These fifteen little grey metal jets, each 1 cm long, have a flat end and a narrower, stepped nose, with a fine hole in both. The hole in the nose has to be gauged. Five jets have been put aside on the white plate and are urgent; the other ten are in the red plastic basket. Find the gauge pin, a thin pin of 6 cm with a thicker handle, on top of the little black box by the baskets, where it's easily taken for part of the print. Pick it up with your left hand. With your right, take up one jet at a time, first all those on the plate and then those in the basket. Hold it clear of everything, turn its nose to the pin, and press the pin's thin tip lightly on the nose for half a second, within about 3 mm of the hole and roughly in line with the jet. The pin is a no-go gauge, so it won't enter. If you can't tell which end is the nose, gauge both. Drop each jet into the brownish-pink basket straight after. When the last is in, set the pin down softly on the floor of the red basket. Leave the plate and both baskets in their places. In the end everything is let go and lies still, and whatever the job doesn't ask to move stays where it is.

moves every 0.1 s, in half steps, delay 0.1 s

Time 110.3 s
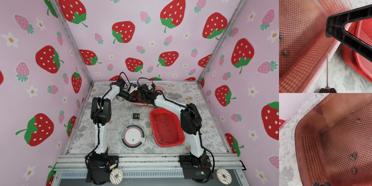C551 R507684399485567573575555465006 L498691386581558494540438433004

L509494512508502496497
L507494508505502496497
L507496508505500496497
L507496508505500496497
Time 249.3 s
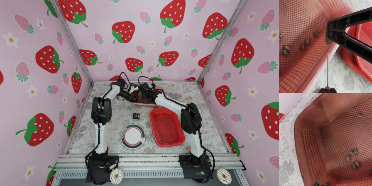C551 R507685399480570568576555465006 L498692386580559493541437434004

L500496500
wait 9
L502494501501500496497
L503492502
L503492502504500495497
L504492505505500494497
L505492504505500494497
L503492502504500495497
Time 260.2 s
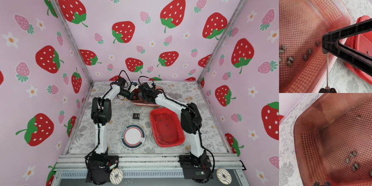C551 R507685399481570569576555465006 L499689389582557497538441429004

L502512504
L502512504
L502512504
L500512503
R497502498 L500510503
R496502499 L499510502
R494502498 L497510500
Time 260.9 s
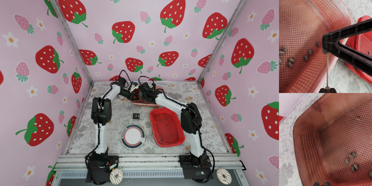C551 R508685399482570569576555464006 L500690389582557498538442428004

R494500498 L497510500
R494500498 L497508500
R494500498 L497508500
R494500498 L497508500
R496500499 L497508500
R496500499 L497508500
L497508500
L497508500
L497508500
L497506500
L498506499
L498506499
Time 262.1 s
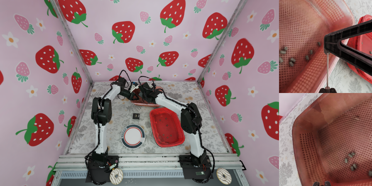C551 R508685399482571568576554464006 L499690390581559498540443428004

L502502494
R505498504 L504498491495502496497
R517500511502506497500 L504492491496502495497
R522502511501508496500 L503490492
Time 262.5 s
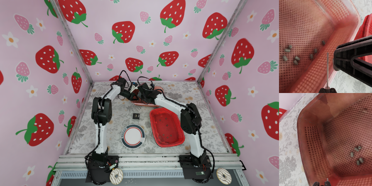C551 R504684398477570568576556467006 L499692390580560499541444428004

R520502510501506496500 L503490492
R517502508501506496500 L502496491
R515502506501506496500 L502502491
R514502505 L497504488
R510504503 L494502488
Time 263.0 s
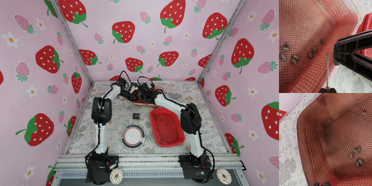C551 R505684398479570568576556466006 L499693389580560498541443429004

R507504500 L492494491
R503504500 L492484494508502496497
R501504498 L491466498501500496497
L490454500494498495497
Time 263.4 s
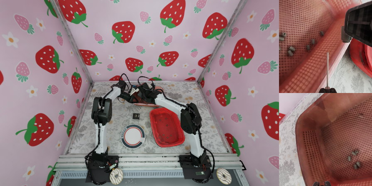C551 R506684399480570569576555466006 L498697386579560495541440432004

L492452501494498495497
L490460503496498495497
L492474501496498495497
L494480501
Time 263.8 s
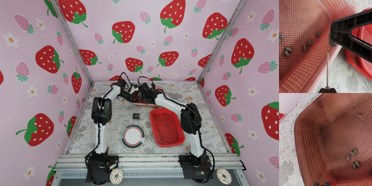C551 R506685398481570569576555465006 L498693386580560493541438433004

L498480503
L499480504
L498480506
L498480506
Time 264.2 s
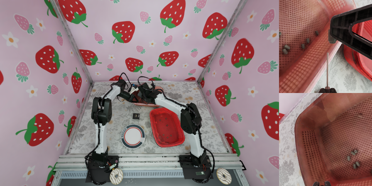C551 R506684398481570569576555465006 L498693386580560493541437434004

L496480505
L498480506
L498482506
L496484505
L496486505
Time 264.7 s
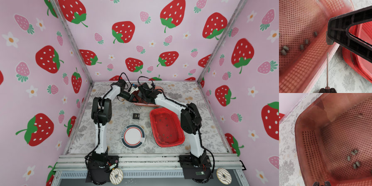C551 R506684398481570569576555465006 L498693386581559493540436434004

L498490503
L499490502
L500492500
L500494500
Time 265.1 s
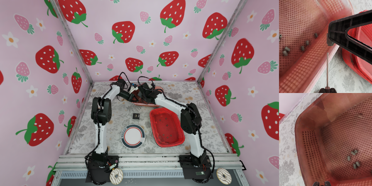C551 R506684398481570569576555465006 L498692386581558493540436434004

L500494500
L500494500
L500494500
L500496500
L500496500
L500496500
L500496500
L500496500
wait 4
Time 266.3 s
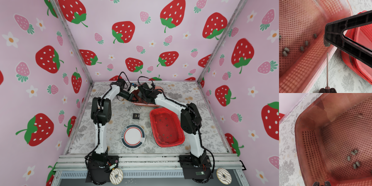C551 R506684398481570569576555465006 L498691386581558494540437434004

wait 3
R506494505 L500496497
R514488511 L501490496
R529484512496500502500 L504482485496502502497
R538480506493500502500 L505476476495502504497
R537486481489498504500 L511476458491504506497
R532482454487498508500 L515480444487504508497
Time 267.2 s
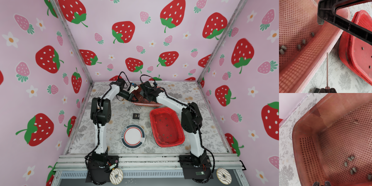C551 R511684401482571568574555462006 L498689385581558493540436435004

R527480425484498511500 L520490427482504511497
R527478412483500512500 L523504414476506512497
R526478407483502512500 L519516412474504515497
R526488407480502513500 L515520414474504518497
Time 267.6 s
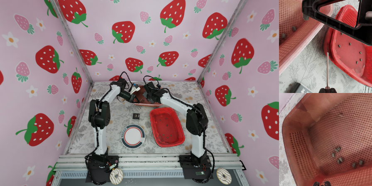C551 R516684394480576562572554457006 L501683375580558487539433437004

R524500403479502511500 L513526414474502518497
R521510400479502511500 L513528417475502519497
R517514405480502510500 L511532423477502517497
R517516412483502509500 L509536432479502517497
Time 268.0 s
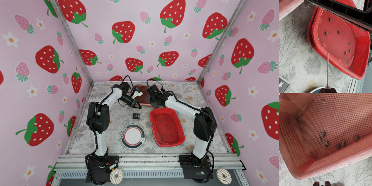C551 R521685382478580556568553449006 L504683362577560479541428444004

R510510427486500509500 L506534446482502517497
R507506435488500506500 L504532458486502515497
R492498444492498507500 L501526473490500513497
R484498442495498504500 L497526480493500512497
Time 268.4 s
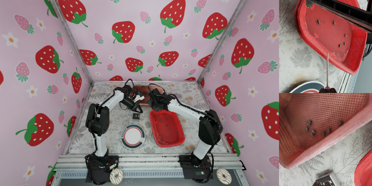C551 R522687374477583551565552445006 L506685355575561473542426448004

R480498444 L498524486494500511497
R482498448 L498524489496502509497
R494498458 L500524487496502509497
R503496467 L500524487497502510497
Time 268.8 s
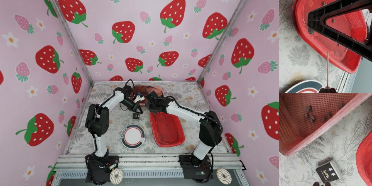C551 R517687369474583549564553445006 L506685354574561473543425449004

R511496476 L500524487497502510497
R514496478 L498524489497502510497
R513496480 L497524490497502508497
R513496480 L496524492497502508497
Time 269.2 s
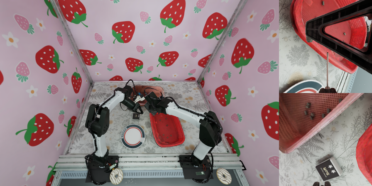C551 R516687367474583549564553444006 L507685353574561472543425449004

R513496480 L498520493497502508497
R513496480 L498514496
R511494483 L498512499
R507496490 L498510499
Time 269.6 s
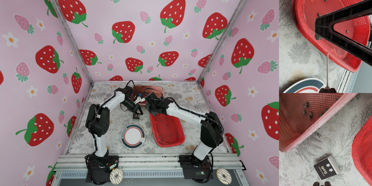C551 R517687366474583549564553444006 L506687352572563472545426449004

R504500495 L498508499
R501506498 L498506499
R501506498 L500506500
L500506500
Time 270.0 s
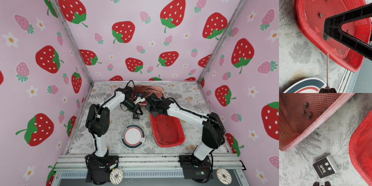C551 R518686365475583549565552444006 L506687352572564472545427449004

L500506500
L500506500
hold
hold
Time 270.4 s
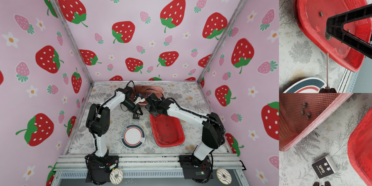C551 R518687365475584549565552444006 L506688352571564471546426450004

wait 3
L506500502506502499497
L512502504508504499497
L514502505511504498497
L514502508513504500497
L510502510511502498497
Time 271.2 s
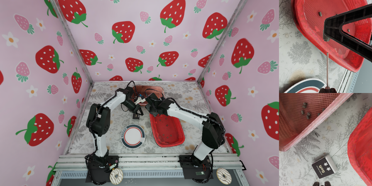C551 R518687365475584549565552444006 L507688352571564471545427448004

L506502509508500499497
L504500508507500500497
L502500507
L504500505
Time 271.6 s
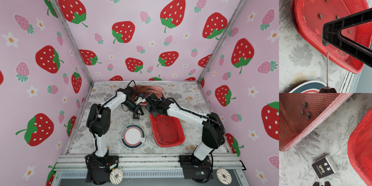C551 R518687365475584549565552444006 L508688352571564472544428447004

L504500505
L504500505
hold
hold
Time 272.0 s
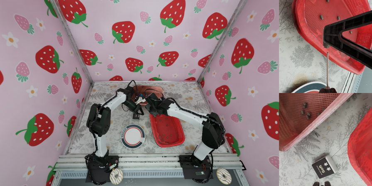C551 R518686365475583549565552444006 L508688353571565473544429445004

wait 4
L500496500500500497497
L502496504502500497497
L504496505505500496497
L507498508507500498497
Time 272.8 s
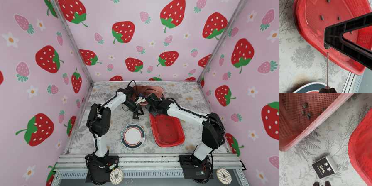C551 R518686365475583549565552444006 L508688353571565473545429445004

L508498509508502496497
L505498506507502498497
L504498505
L504498505
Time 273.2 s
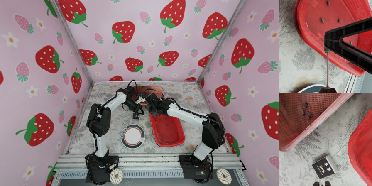C551 R518686365475583550565552444006 L509688354571566474544430444004

L504498505
L502498504
L502498504
L502498504
L503498502
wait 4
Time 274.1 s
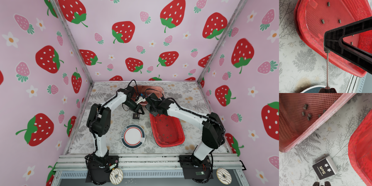C551 R518686365476583550565552444006 L509689354571566475544431443004

R502500501 L491496496494498501497
R505500506 L482494491487494500497
R522500524 L480494487483494502497
R536500542 L479494481480494503497
R555500577496508499500 L478492483482494501497
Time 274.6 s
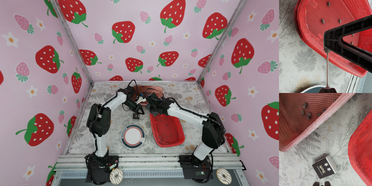C551 R519687366474584549565552444006 L509689354571566475544431443004

R567500604493518500500 L479492484482494501497
R555496622488526499500 L483492482483496499497
R546492625486528499500 L487492480484496501497
R527494606486524499500 L490492480484498501497
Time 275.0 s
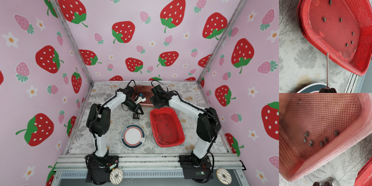C551 R528687383479585547557550435006 L508689354571566474545430444004

R523500585487522498500 L492492481486498499497
R520504553488516496500 L492490481486498499497
R518502536491512496500 L492490481486498499497
R519500517492510497517 L493490482486498499497
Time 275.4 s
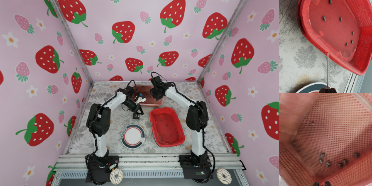C551 R529687398482587545551548428006 L507689354571566474545430445004

R520498507495508496517 L493490482486498499497
R518498503495506496510 L494492485488498499497
R516498505498506496500 L494492491491498498497
R515496506500506497500 L495494496
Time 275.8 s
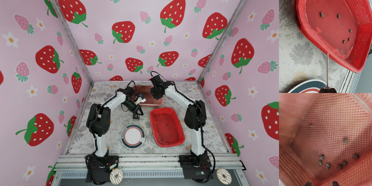C551 R529688398483588543550546426022 L507688352571565471545427448004

R515496506500506497500 L497496498
R514496508500506497500
R512498507
R508502503
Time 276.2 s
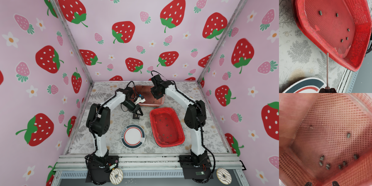C551 R530687399484589543549545425022 L506688352571564470545426450004

R506502499
hold
hold
hold
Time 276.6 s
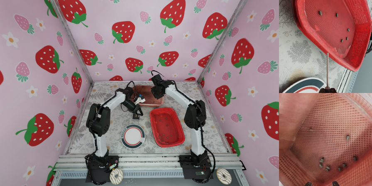C551 R531687399485589543548545425022 L506688352571564470545426450004

hold
R500500497501498498500
R500498493501496498500
R501490473502486494500
R504482452502478491500
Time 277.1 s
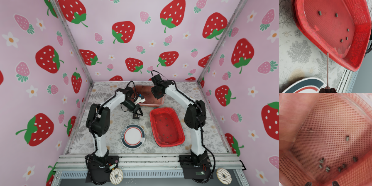C551 R532687399486589543549544425022 L506688351571564470545426450004

R511470423498470483500
R511450403497464480500
R514450385491458476500
R520470375483456469500
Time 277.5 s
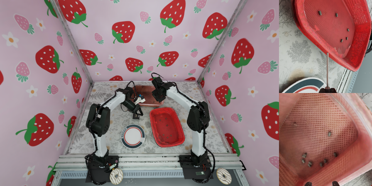C551 R534687389489592538560537429022 L506688351571564470545426450004

R531508370477456465500
R538536368472456461500
R540564372471456463500
R540574382474456465500
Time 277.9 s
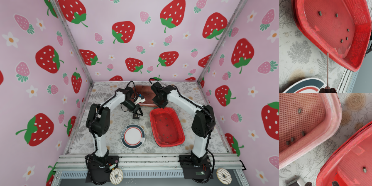C551 R537690372498597525578518440022 L506688352571564471545426450004

R534570405481462475500
R524558428488466483500
R511532463498476493500
R502516481503482500500
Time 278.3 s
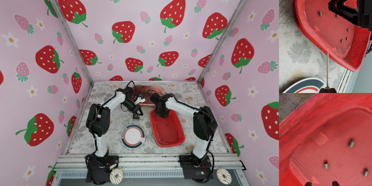C551 R543703357509599512588497453022 L506688352571564471545426450004

R496500492506488502500
R498492493505490504500
R498486493503492502500
R500486490502494501500
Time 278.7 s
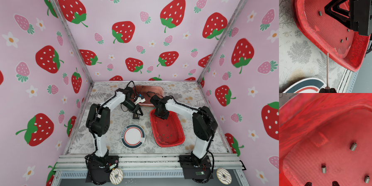C551 R543706356509599513590498456022 L506688352571564471545426450004

R501488488
R501488488
R501490488
R503494490
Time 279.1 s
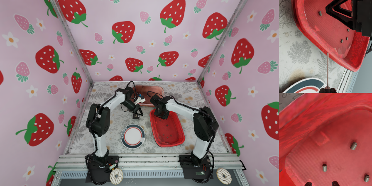C551 R542705356508599514591499458022 L506688352571564471545426450004

R503500492
R503502492
R504502495
R502502497
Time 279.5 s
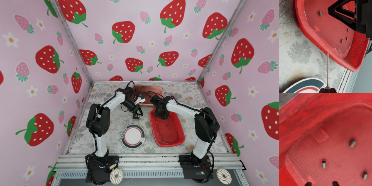C551 R542704355507599514591499459022 L506688352571564471545426450004

hold
hold
hold
R501520506502500501500
R503538510503502502500
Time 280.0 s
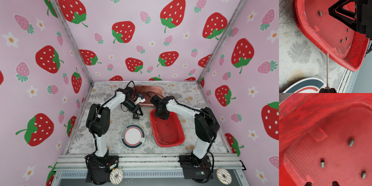C551 R543704355508599514591498459022 L506688352571564471545426450004

R502548514
R496548522505502504500
R492538527506502505500
R493534522
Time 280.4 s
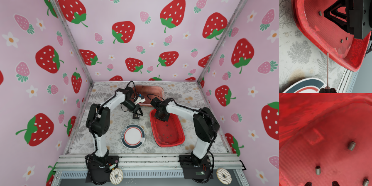C551 R543710354508599514591499459022 L506688352571564471545426450004

R497528518
R498522516
R501518516
R502518514
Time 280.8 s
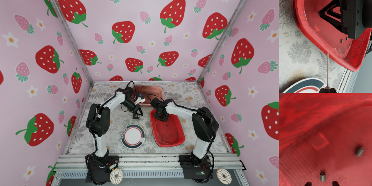C551 R543711355506599516591501459022 L506688352571564471545426450004

R503518512
R503518510
R503514510
R501506506
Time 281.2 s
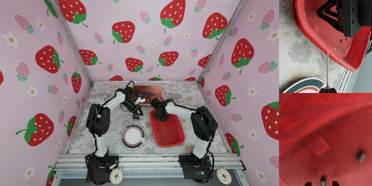C551 R543713356507599515591500459022 L506688352571564471545426450004

R499502504
hold
hold
hold
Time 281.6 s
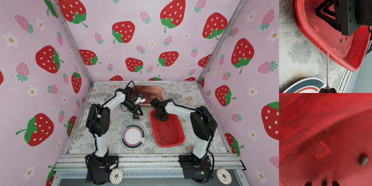C551 R543714357507599515591500458022 L506688352571564471545426450004

R501504498
R502506497497500498500
R502508497
R502508497
R501502498
R501498498
R501498498500500500484
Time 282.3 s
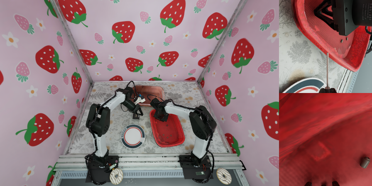C551 R543715356507599515591499458022 L506688352571564471545426450004

R501498498498500499484
R502500497498500499493
hold
hold
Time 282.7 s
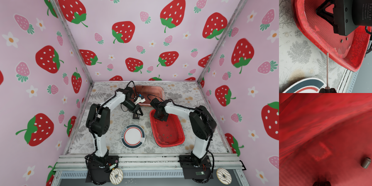C551 R543715357507599515591500458006 L506688352571564471545426450004

hold
R501498498498500499506
R501478498
R501460498500500500500
R487412508510504507500
R471370518522508514500
